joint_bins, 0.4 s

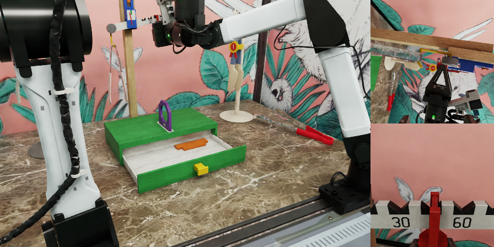R joints 41 115 97 19 35 -8, 515 9 354, 100 9 0, 9 -99 13, 21. L joints 10 91 85 -19 62 -73, 437 231 361, 58 -80 -19, 19 -9 98, 48. Camera -320 291 410, 84 -37 -38, -40 -91 0

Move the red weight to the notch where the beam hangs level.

129 130 123 135 129 148 0 128 128 128 128 128 128 129
